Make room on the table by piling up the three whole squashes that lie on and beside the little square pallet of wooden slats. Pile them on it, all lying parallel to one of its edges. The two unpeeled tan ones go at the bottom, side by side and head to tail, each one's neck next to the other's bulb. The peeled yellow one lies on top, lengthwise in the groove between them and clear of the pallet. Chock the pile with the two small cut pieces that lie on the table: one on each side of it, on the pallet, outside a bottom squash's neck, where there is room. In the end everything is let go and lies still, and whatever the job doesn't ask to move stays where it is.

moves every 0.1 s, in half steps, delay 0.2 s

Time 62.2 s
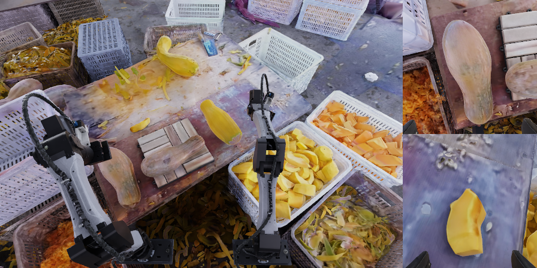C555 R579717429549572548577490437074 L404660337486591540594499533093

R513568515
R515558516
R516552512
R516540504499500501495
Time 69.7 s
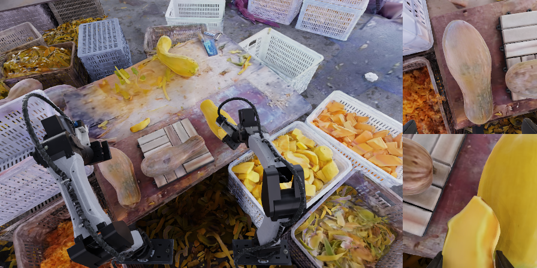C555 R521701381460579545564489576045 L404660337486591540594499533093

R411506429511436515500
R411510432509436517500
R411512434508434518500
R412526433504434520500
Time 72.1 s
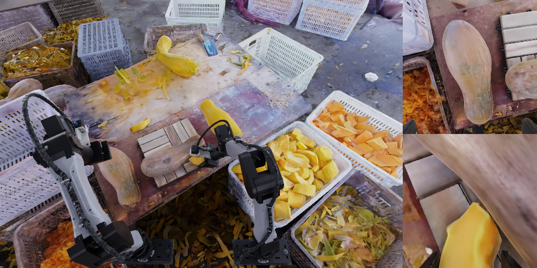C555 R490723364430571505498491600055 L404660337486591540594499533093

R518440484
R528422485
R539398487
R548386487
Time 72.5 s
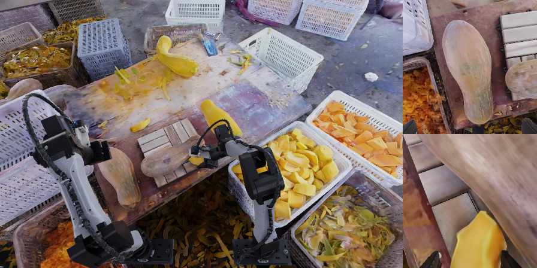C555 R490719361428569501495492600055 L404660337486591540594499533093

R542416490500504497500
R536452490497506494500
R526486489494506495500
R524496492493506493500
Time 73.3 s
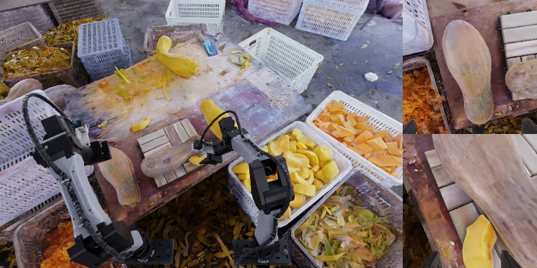C555 R493705360427568502494491599055 L404660337486591540594499533093

R510494504
R506498503
R504502504
R502500504
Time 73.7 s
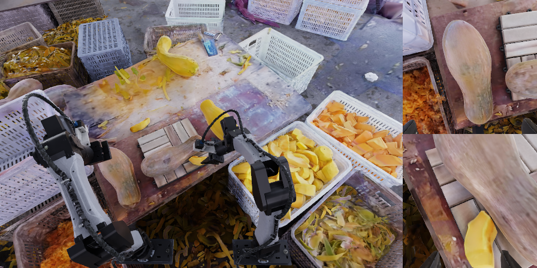C555 R495704359428569502495492600055 L404660337486591540594499533093

R499498504
R499498504
R499498504
hold
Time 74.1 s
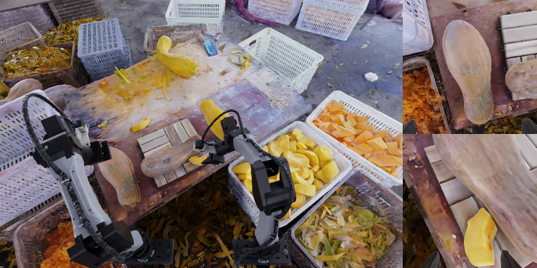C555 R495705360428570503496492600055 L404660337486591540594499533093

hold
hold
R516488509498512496500 L498516526499512504500
R533478517494522492500 L497532551498524509500
R538474518493526490500 L495538558498526509500
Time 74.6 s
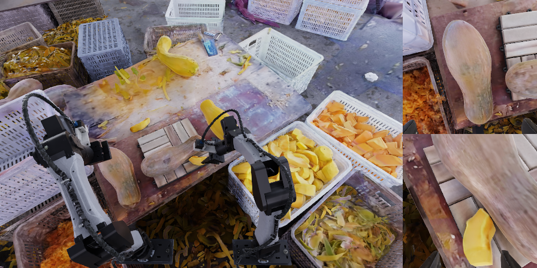C555 R495704360429570503496491600055 L404660337486590540594500533093

R543468521491530489500 L497548571498532511500
R545472517488534489500 L496546575498534514500
R542480514487532491500 L497540571501532514500
R543480515485534489500 L498544577501534514500
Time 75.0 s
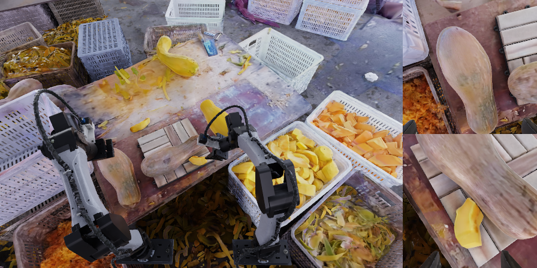C555 R501700363432573511507492599055 L404665344488591540597503523093

R545478517485536489500 L499548578501534517500
R540478515487532488500 L502544572501532514500
R544476514487534488511 L502548575499534516495
R544476514487536488511 L502550578499534516495
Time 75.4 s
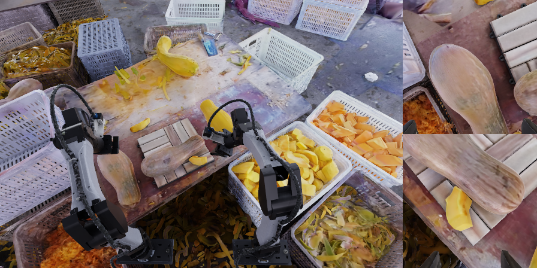C555 R507696367438577517522496597055 L404672355489591541599508507093

R543478512488534489507 L505548575499534516500
R544478514488536489510 L508550578501534514493
R544476514488536489509 L506548579502534515493
R543478515488534489505 L506546579502534515500
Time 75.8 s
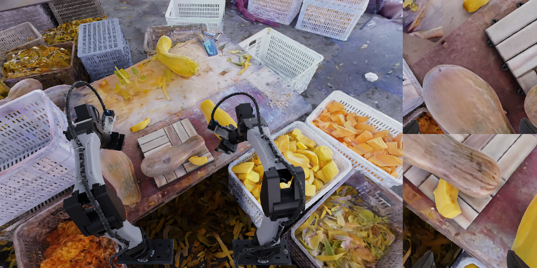C555 R513692369446581523537498593068 L405680365490591541599514491087

R544478514488534489509 L508546583501534517494
R544478514488536489509 L507542587504534517494
R544484514485536489505 L505534589506534517500
R543486515485536489508 L507534590506534517493
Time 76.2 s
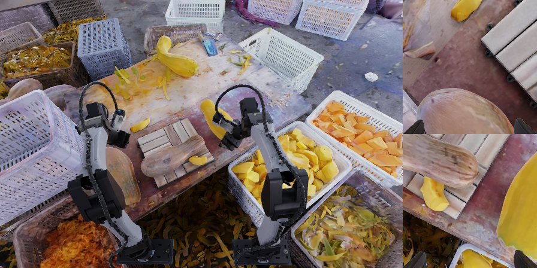C555 R520686373454584529550498586080 L406690375492591540595519476078

R545490517484536488508 L508534592504534517493
R543500518483536489505 L509534590504532517500
R546508518480536490500 L511538589502532515495
R547512516478538488500 L511542586502532515495
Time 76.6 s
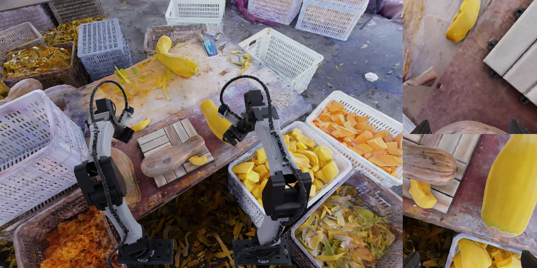C555 R526678376464586535565497576090 L407698390492591541588526460071

R545510517480536490500 L511540583502532515500
R546508515481538488500 L513544583502532515500
R544506514481536488500 L518544581501532514500
R543508512483536489500 L516544577501530514500
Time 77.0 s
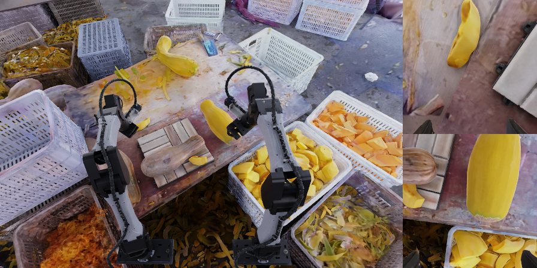C555 R532675379473590536576497565091 L408705402492590542580531448066

R533516509483528492500 L515534555500524511500
R523526502486520495500 L514532540499520510500
R513532501487512496500 L513526536499518507500
R509532502489508498500 L513526539500518508500
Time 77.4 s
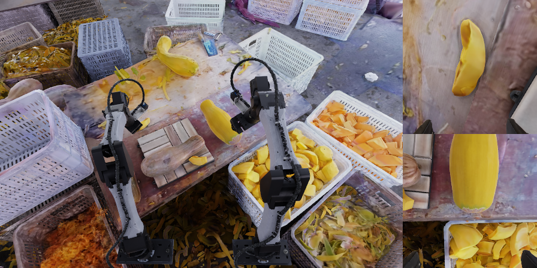C555 R537671380481591536583496555091 L410710411492590543572535440066

R506532505491506498500 L514530532497516506500
R505530507491504498500 L515532522496514504500
R505526507493504499500 L515528519496512504500
R502518504 L513524515496510504500
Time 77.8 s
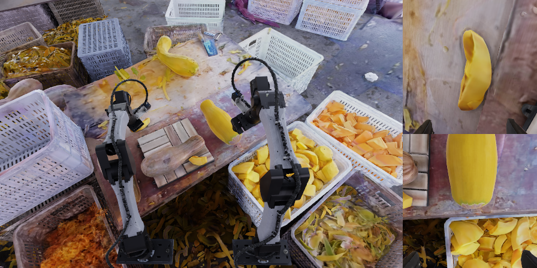C555 R538673380482593534585497553091 L410713416492589545566538436066

R500506503 L513522515497510503500
L515524516497510503500
L513524515496510502500
L512522511496508502500
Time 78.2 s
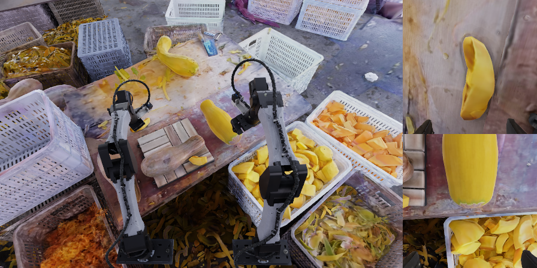C555 R538676381483594531586498552091 L411714418492589545563540434066

L512518505496506502500
L511516500494506500500
L511516500496504499500
L513516501
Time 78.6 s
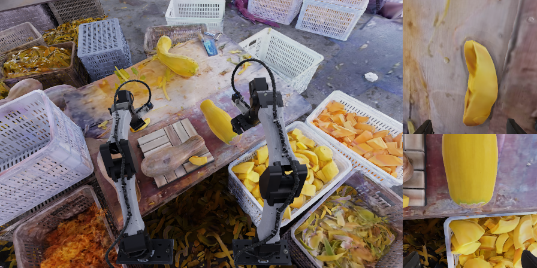C555 R538676381483594531586498552091 L411715420492589545562540432066

L513516501
L511516500
L508510500
L504502501
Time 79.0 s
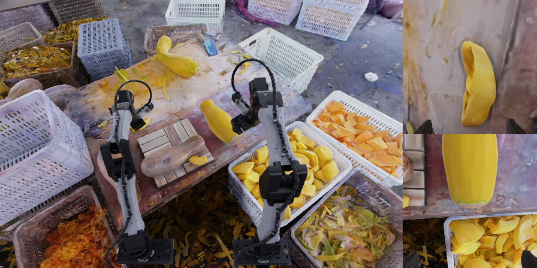C555 R538675381483593531586498552091 L412717420493589544561539431066

hold
hold
hold
hold
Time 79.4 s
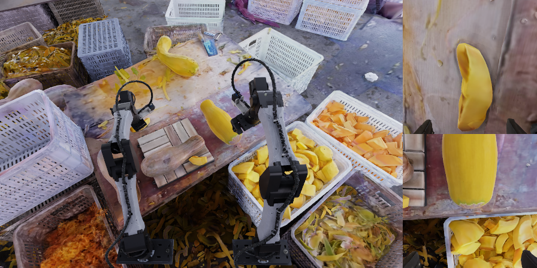C555 R538675381483593532586498552091 L412717420493590544561539431066

hold
L498524511
L494544521500502500500
L490556526
L491546519
L494532516
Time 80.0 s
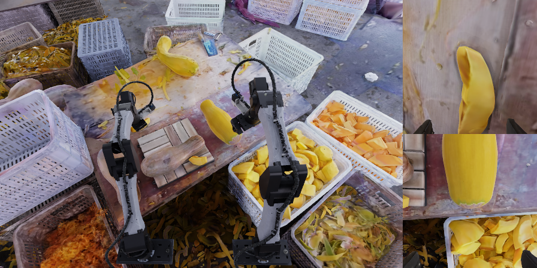C555 R538675381483593531586498552091 L412723422493590543560538430066

L495516517506502500500
L494516521507502501500
L495522517
L496524513
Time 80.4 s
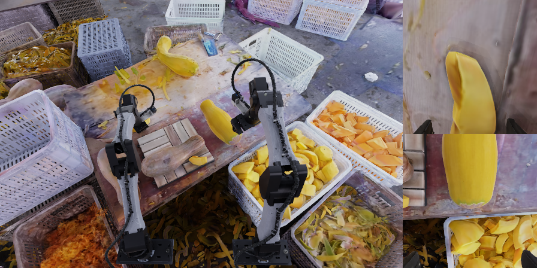C555 R538675381483593531586498552091 L412727424494590543560538429066

L496530507
L496536504
L497542503
L497548503
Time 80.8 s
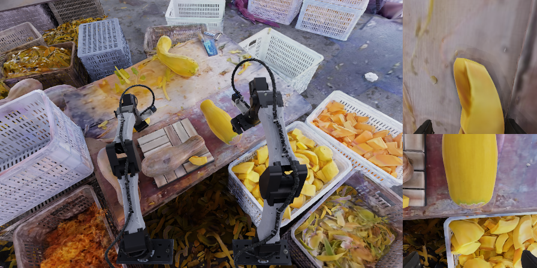C555 R538675381483593531586498552091 L412727426494589545559540430066

L497550500
L497550497
L497546492493498499500
L499538483491498498500
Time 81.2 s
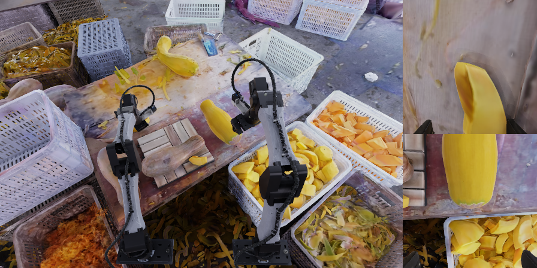C555 R538675381483593531586498552091 L411728428493587548559543431066

L501536482489498498500
L501536482489500498500
L502534480489500498500
L501532482489500498500
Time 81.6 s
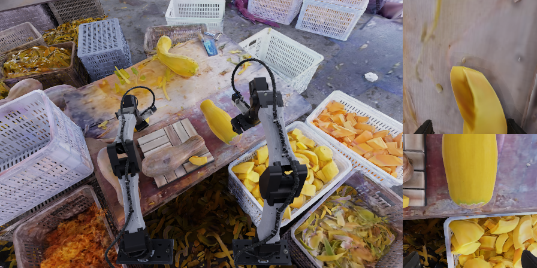C555 R538675381483593531586498552091 L411729429493587549559543431066

L501532482490498496500
L502530483490500496500
L502530483490500496500
L502530483491500498500
L502530483490500499500
L502530483490498499500
L502530483490498499500
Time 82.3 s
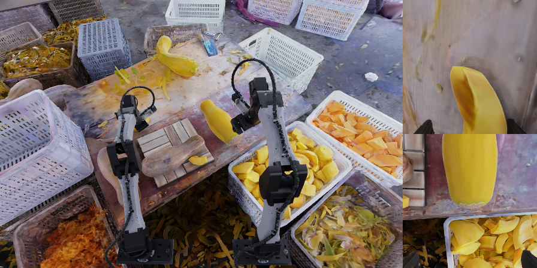C555 R538675381483593531586498552091 L411729429494587549559543431065

L502530483490498499500
L502530483490500499500
L502530483490498499500
L502530483490498499500
L502530483490498499495
L502530483490498499495
L501528484490498499492
L499526486492498500492
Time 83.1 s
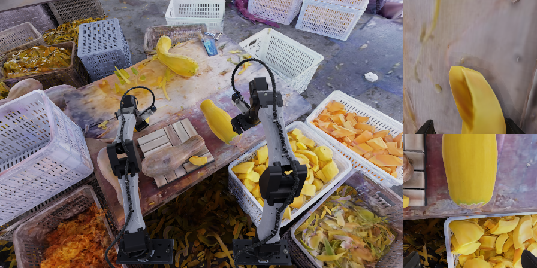C555 R538675381483593531586498552091 L411729428495587549559542431061

L498526487492498500492
L495524490493498502492
L494522492494498503492
L493520493496496504492
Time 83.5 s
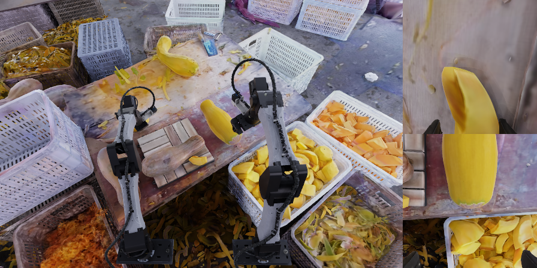C555 R538675381483593531586498552091 L412730427496588547559540430049

L491518495496496504492
L491518498496496504492
L489516498497496506492
L489516500499496504492
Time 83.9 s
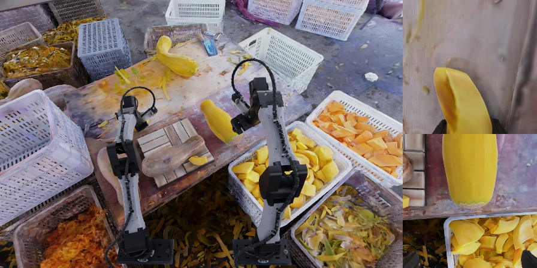C555 R538675381483593531586498552091 L413730426498589546559538429039

L489516500500496506495
L489516500500496506495
L490486493497496506506
L490458488497496506500
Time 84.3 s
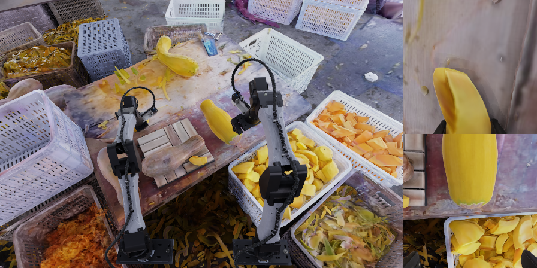C555 R538675381483593531586498552091 L413730426498589546559538429038

L491428483497496506500
L491400478499496504500
L494402483502496504500
L494412492506498505500
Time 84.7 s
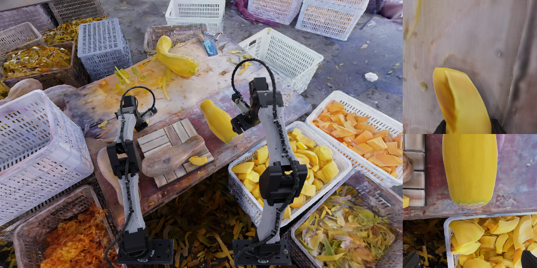C555 R538675381483593531586498552091 L412729424496590542559536428038

L494418500509498505500
L493418507513498507500
L492416512514498505500
L492416514516498506500
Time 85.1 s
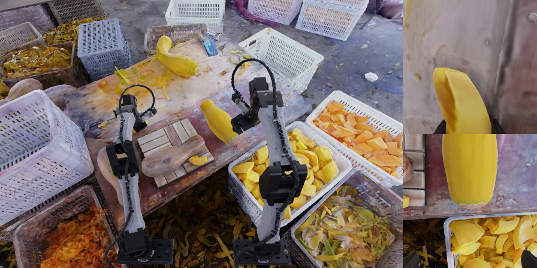C555 R538675381483593531586498552091 L413728422497592539560533427038

L492418517519498506500
L491420522519498506500
L493428526520498505500
L493450526517500505500
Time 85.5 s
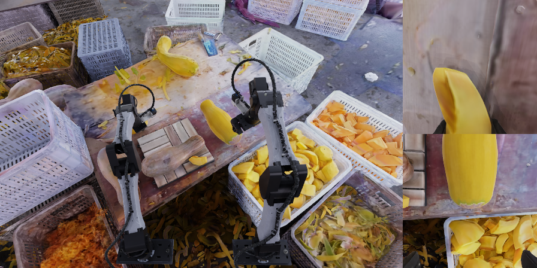C555 R538675381483593531586498552091 L413726420496593537560531426038

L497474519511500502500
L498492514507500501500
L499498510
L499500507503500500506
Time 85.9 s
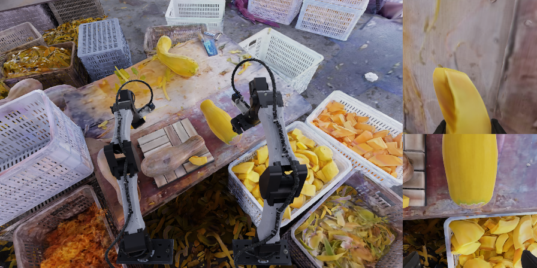C555 R538675381483593531586498552091 L412718422494590543559538429035

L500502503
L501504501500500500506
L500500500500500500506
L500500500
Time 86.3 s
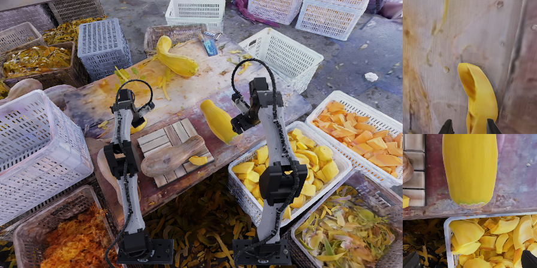C555 R538675381483593531586498552091 L412717424494589545559539430030

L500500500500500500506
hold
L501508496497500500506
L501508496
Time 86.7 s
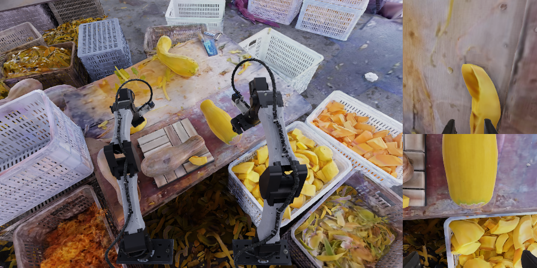C555 R538675381483593531586498552091 L411716424494589546559540430025

L501508496497500500506
L501508496
L501508496497500500506
L501508496
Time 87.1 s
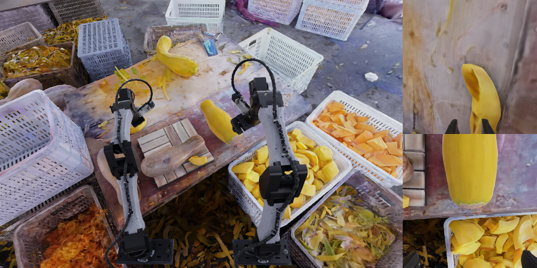C555 R538675381483593531586498552091 L411716424494589546559540430022

L501508496499500499506
L501508496
L501504499499500499506
L500492503
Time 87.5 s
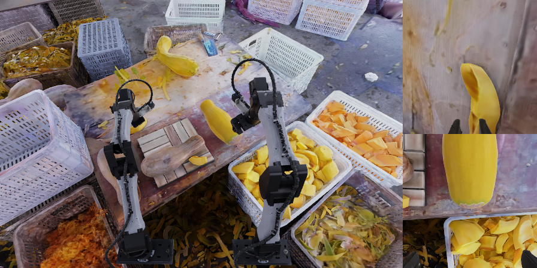C555 R538675381483593531586498552091 L411718424494589545559540430017

L502488504503500500506
L500492503
L500492503501500499506
L500492503
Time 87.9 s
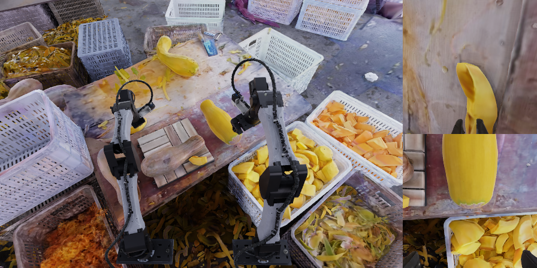C555 R538675381483593531586498552091 L411718423494589544559539429012

L501498501500500500506
L501510496
L503514494496500499506
L501512496
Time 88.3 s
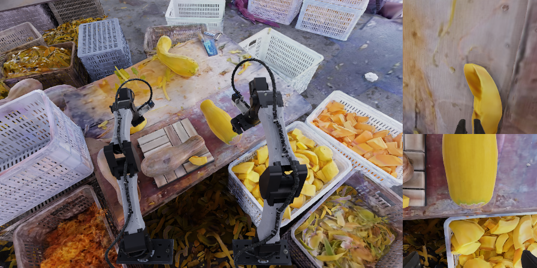C555 R538675381483593531586498552091 L411716424493588546559541430008

L501512496
L501510499
L501510499
L501510499
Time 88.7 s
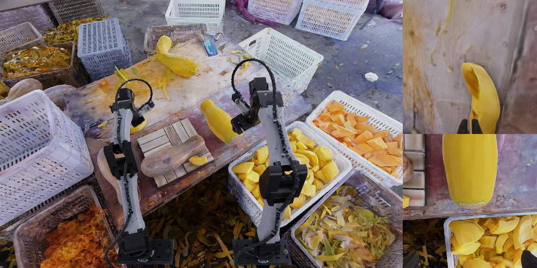C555 R538675381483593531586498552091 L411716424494589546559540430006

L497514497502500483515
L496518496504502469515
L488522495508502456525
L483512498512500451517
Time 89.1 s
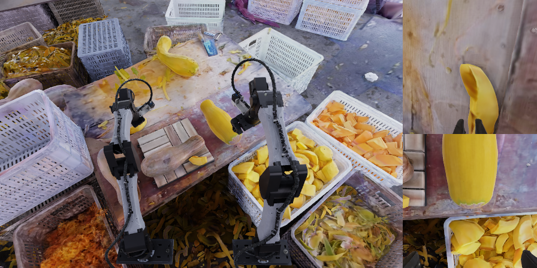C555 R538675381483593531586498552091 L412718423499589545561536429020

L487508499515500448526
L497504503515502448517
L507502504515504454520
L509502508514506458511
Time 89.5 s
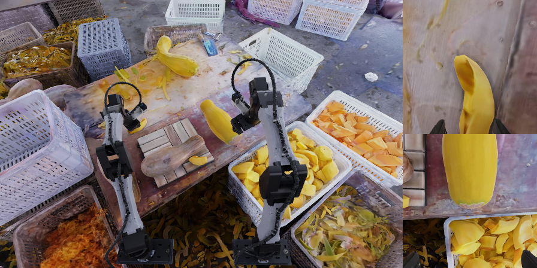C555 R538675381483593531586498552091 L408721421515587547569525432048

L512524505510506468506
L510536507506504476500
L510554507504504484500
L509560505501502490500
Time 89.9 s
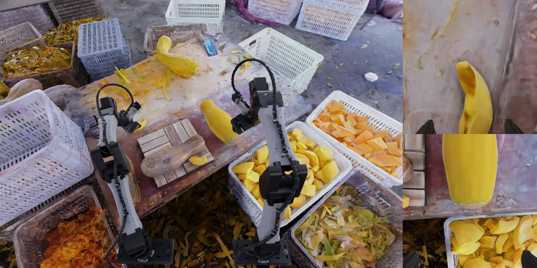C555 R538675381483593531586498552091 L408720422530580553572517433063

L504560504500502492500
L504554504500502494500
L502542504
L503538503
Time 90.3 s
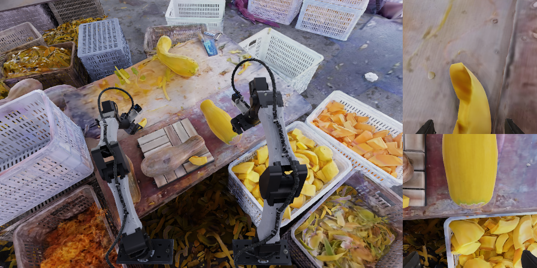C555 R538675381483593531586498552091 L409726422533578553573515433063

L504538501
L506544500
L507550498497502494500
L507550498497502494500
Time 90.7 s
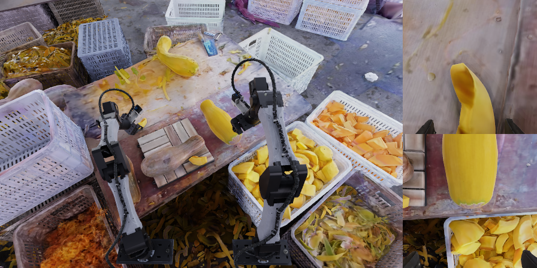C555 R538675381483593531586498552091 L409727423533577554573516433063

L507542498497502494500
L506538497
L507540495496502496500
L507540495496502496500
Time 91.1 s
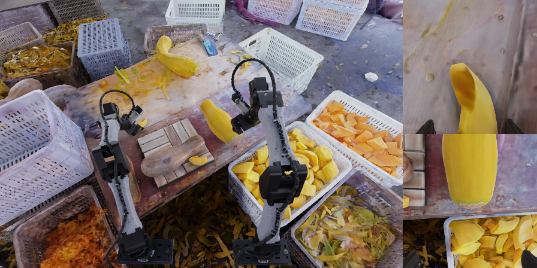C555 R538675381483593531586498552091 L409728424533577555573516433063

L505540494496502496500
L505540494496502496500
L505538491494502497500
L504538490491500498500
L504538487490500499500
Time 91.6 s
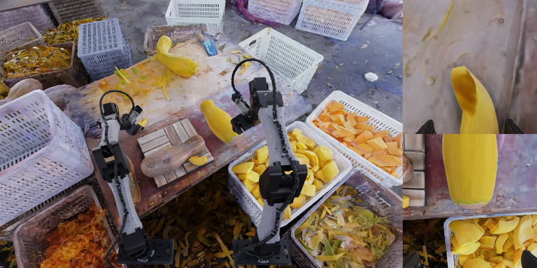C555 R538675381483593531586498552091 L409728425535575556572516433063

L501538487490500502500
L497536486490498502500
L497536486489498503500
L497536486489498503500
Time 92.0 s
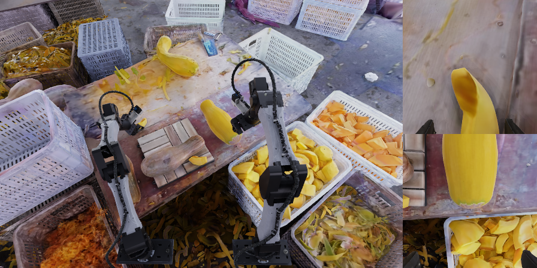C555 R538675381483593531586498552091 L409728425537574557573515433063

L497536486489498503500
L497536486489498503500
L497536486489498503500
L497536486489498503500
L497536486489498503500
L497536486487498505500
L495536487487498505495
L494538489487498505495
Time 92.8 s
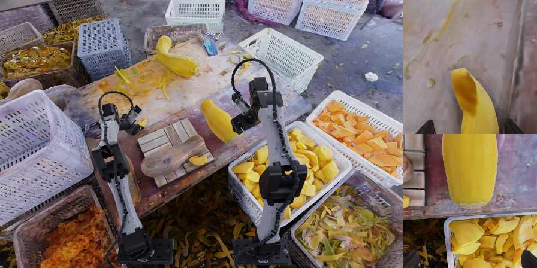C555 R538675381483593531586498552091 L409728425538573557572515433063

L493538490489498506492
L488540492490496507492
L486540492489496509492
L483540495491496510492
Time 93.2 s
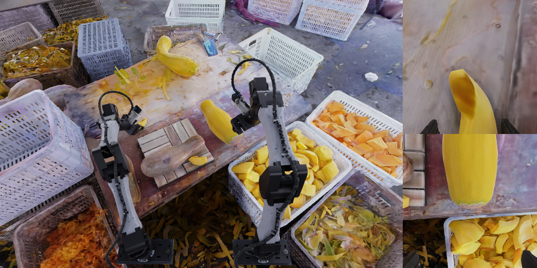C555 R538675381483593531586498552091 L410729425540573556572513432053

L490528488489498506492
L494522483487498505495
L492522485489498506500
L491522486489498506500
